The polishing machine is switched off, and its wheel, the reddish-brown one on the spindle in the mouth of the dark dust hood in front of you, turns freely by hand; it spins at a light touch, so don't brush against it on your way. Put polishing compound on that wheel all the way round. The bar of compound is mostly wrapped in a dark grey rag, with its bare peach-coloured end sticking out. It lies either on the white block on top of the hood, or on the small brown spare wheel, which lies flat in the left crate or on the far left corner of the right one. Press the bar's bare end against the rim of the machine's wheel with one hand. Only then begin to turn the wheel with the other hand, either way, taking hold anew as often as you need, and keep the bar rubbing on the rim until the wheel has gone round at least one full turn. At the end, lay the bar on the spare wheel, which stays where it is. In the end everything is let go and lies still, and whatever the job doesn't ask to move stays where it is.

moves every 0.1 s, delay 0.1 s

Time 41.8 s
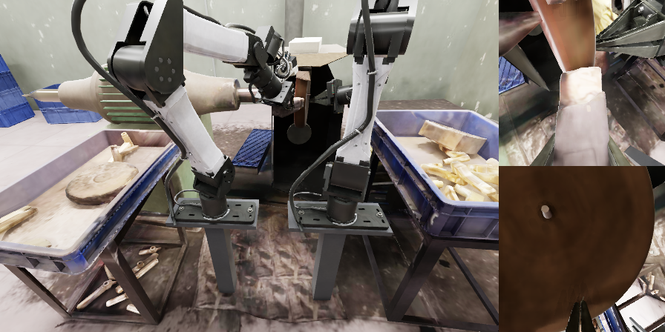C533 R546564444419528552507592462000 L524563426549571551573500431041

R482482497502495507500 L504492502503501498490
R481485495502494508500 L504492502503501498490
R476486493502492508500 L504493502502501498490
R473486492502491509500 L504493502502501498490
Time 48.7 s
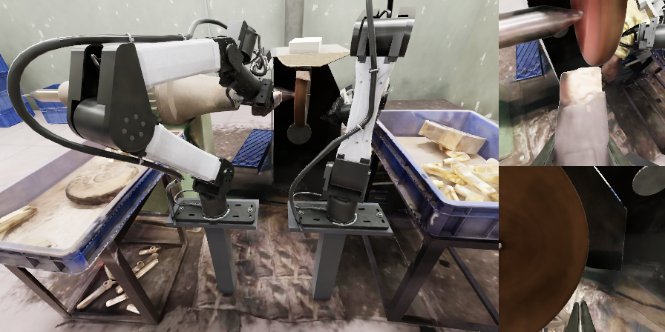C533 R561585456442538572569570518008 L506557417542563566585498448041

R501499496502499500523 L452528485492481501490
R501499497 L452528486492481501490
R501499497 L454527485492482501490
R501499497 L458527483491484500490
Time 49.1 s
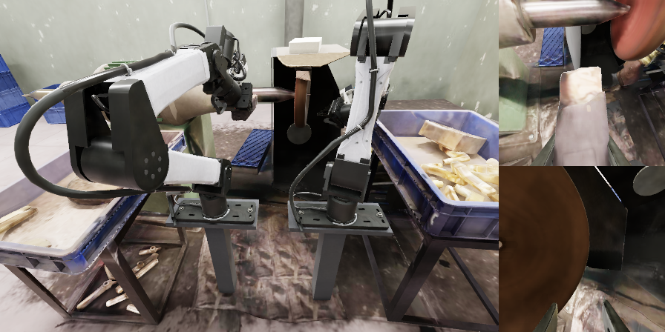C533 R561585456442538572569570518040 L490558415526562574595496469041

R502499497 L461525481491485500490
R501499497 L463525480491485500490
R502499498 L472523482491488500490
R501499498 L473521481492487499490
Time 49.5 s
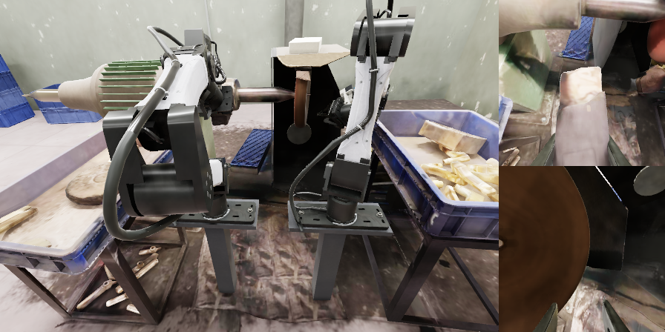C533 R561585456442538572569570518040 L475559411510564577600495491041

R502499498 L470519479491485498490
R502499498 L476516482493488499490
R502499498 L477513483493489499490
R502499498 L474509482494488498490
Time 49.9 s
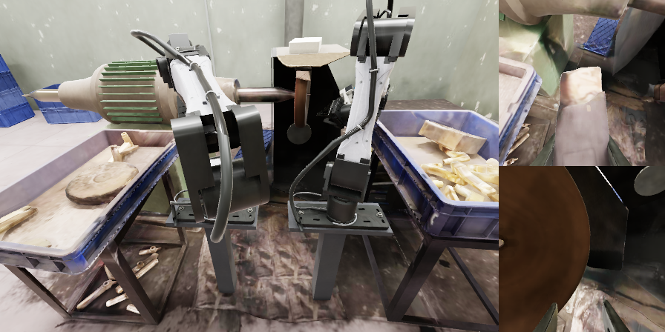C533 R561585456442538572569570519040 L463562406495567574599495511041

R502499498 L479507484495489498490
R501499499 L479504486496490498490
L477506485495488497490
L480508487495490497490
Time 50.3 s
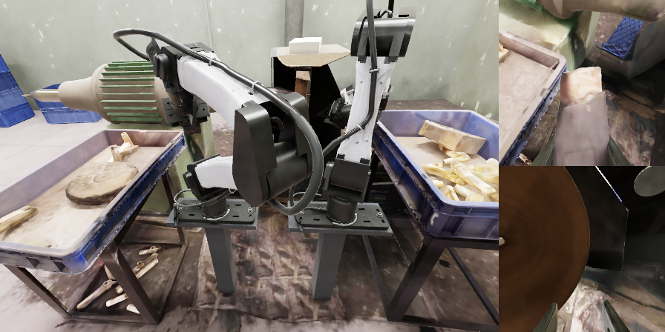C533 R562585456442537572569570519040 L453561401480568570595496530041

L479508487495490496490
L476507485495487496490
L480507487496489496490
L479508487496489496490
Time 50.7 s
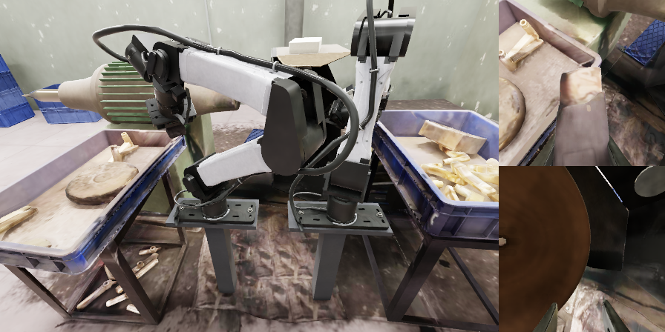C533 R562584456442537572569570520040 L442561396468570563588498547041

L473509486497486496490
L476508489498488497490
L475511488498487497490
L472514486499484497490
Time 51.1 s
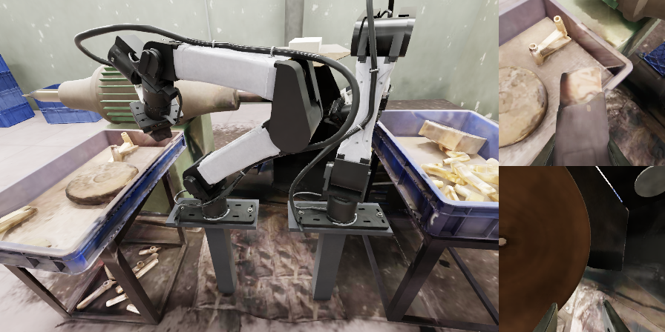C533 R562584456442537572569570520040 L433561392458571557580499560041

L474517485498485496490
L474524483498483494490
L472529482498481493490
L476531483498482492490
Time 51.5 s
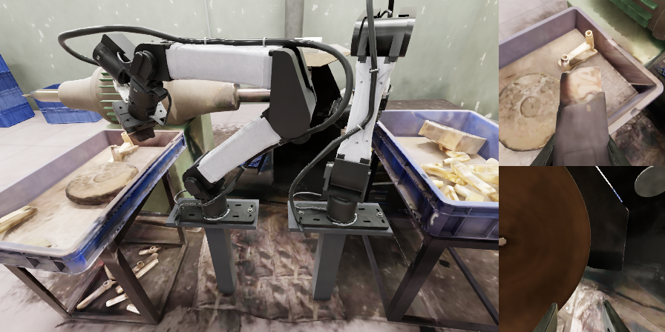C533 R562584456442537572569570520040 L420559389445566551570503571041

L477535481498480491490
L474534480499479492490
L477532480499480492490
L477535479499479491490
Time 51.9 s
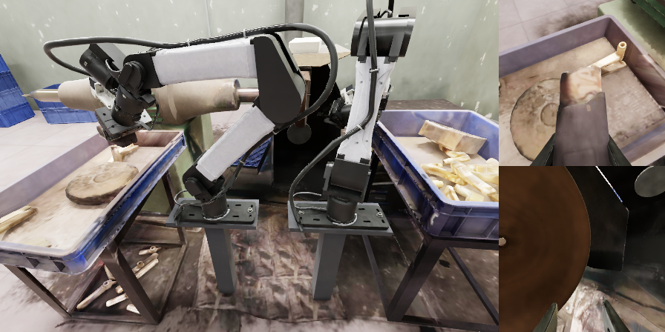C533 R562584456442537572569570520040 L409562386436565542556503583041

L475537478499478491490
L480533480499480492490
L485540480499481492490
L488544481499483492490
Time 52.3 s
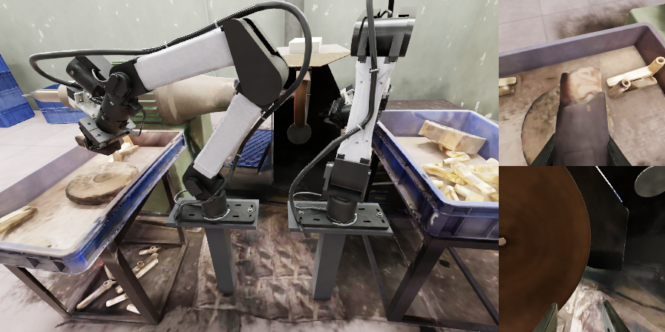C533 R562584456442537572569570520040 L398565382430564531542501591041

L494542483498486492490
L502545485498490491490
L506542488498493492490
L508542490498494492490
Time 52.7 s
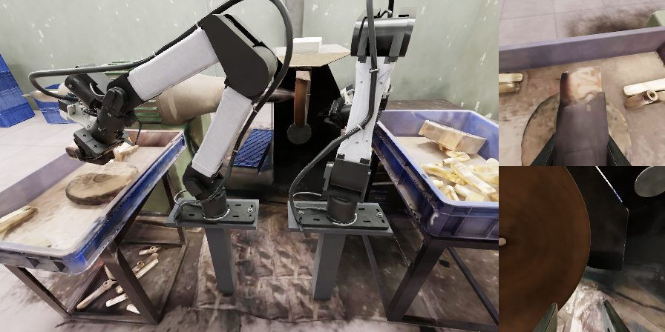C533 R562584456442537572569570520040 L392571380427564525533501595041

L511541491498495491490
L512538491498495492490
L512535492498496492490
L512532492498496492490
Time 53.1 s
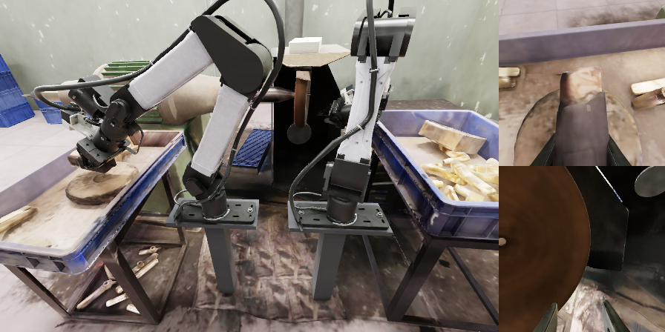C533 R562584456442537572569570520040 L392577379427564523531500595041

L512531493498497492490
L512532493498497492490
L512533493498497492490
L513533492498497492490
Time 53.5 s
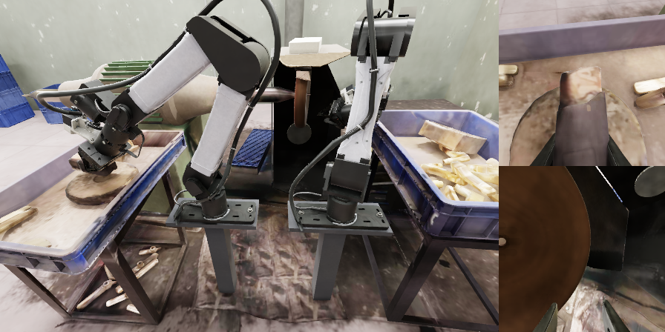C533 R562584456442537572569570520040 L391579379427564523531500595041

L513529492498497492490
L513526492498497492490
L512524493498497493490
L512524493498497493490
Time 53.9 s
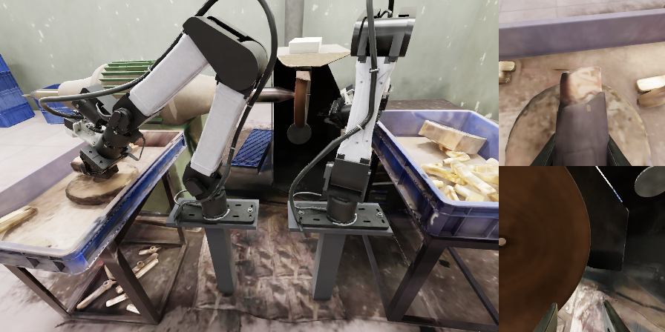C533 R562584456442537572569570520040 L392581379427565523530500595041

L512524493498497493490
L513524493498497492490
L513524493498497492490
L513524493498497492490
L513524493498497492490
L513524493498497492490
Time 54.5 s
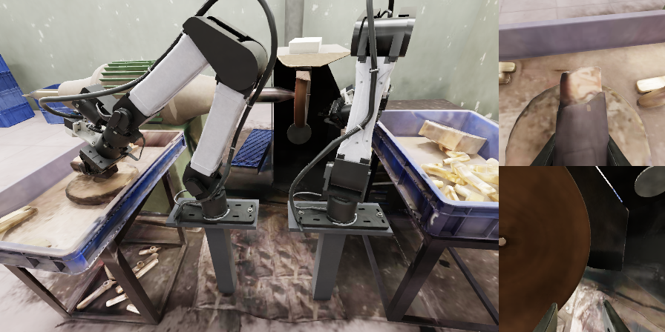C533 R562584456442537572569570520040 L392581379427564523530500595041

L511521494498497493490
L507514495499498496490
L507512496499498496490
L507512496498499496490
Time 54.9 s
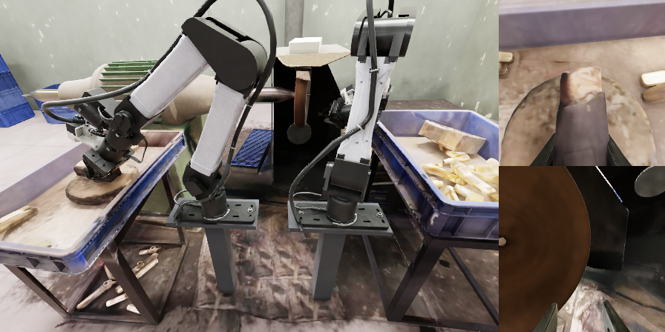C533 R562584456442537572569570520040 L393583378429567522529500596041

L507512496498499496490
L506512496498499497490
L507512496498499496490
L507512496498499496490
L507512496498499496490
L507512496498499496490
L507512496498499496490
L506512496498499497490
L506512496498499497490
L506512497498499497490
L506512497498499496532
L506511496498499496532
L506511497499499497527
L503505499
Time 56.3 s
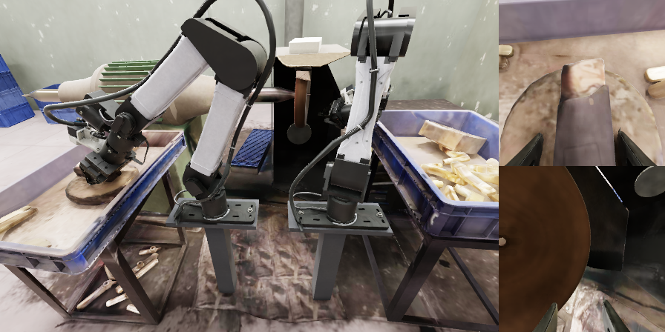C533 R562584456442537572569570520040 L394585378430568520528500596071

L502503500
L501502500
L501502500
L505490499
L509478498
L513459497
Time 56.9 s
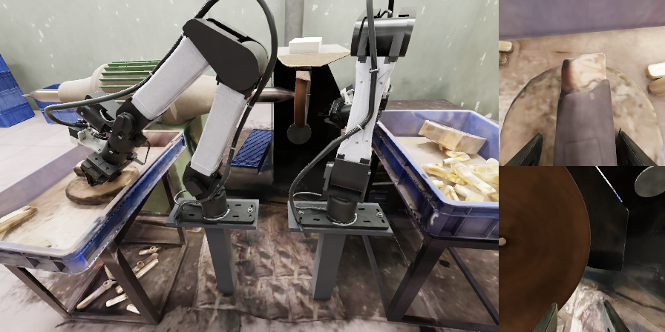C533 R562584456442537572569570520040 L396586377432570519527500596071

L509442498501500504500
L502433499502500508500
L501438499502500508500
L499459500502501505500
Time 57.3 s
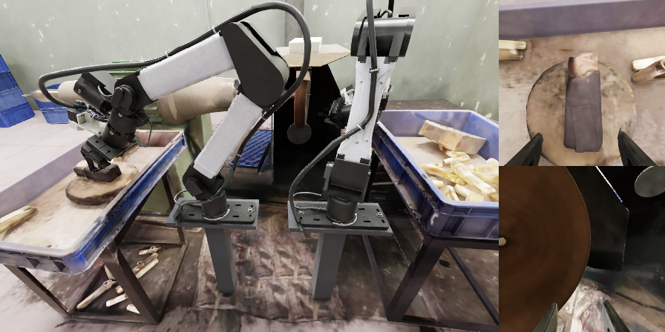C533 R562584456442537572569570520040 L402573375434572519527500596071

L497474501502501505500
L496484502501501504500
L497487503501501503500
L497487503501502503500
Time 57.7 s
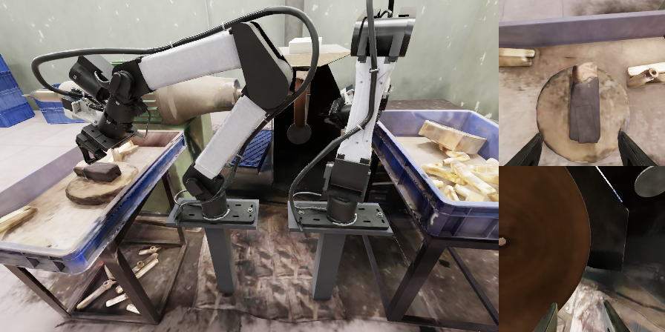C533 R562584456442537572569570520040 L402568375432571518526500596071

L497487503501502503500
L497487503501502503500
L497487503501502503500
L497487503501502503500
L498489503501501503500
L499493502
L500496501
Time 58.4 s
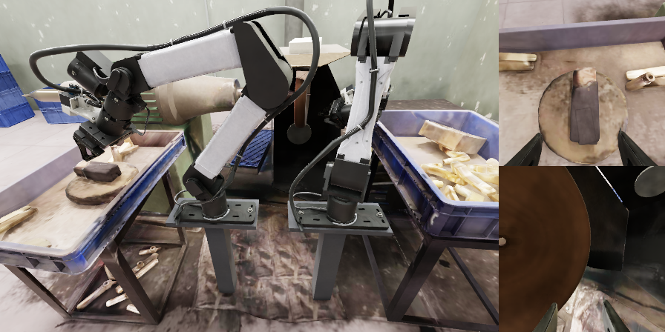C533 R562584456442537572569570520040 L401566375431570519526500596071

L500496502
L500496502
L500496501
L500497502
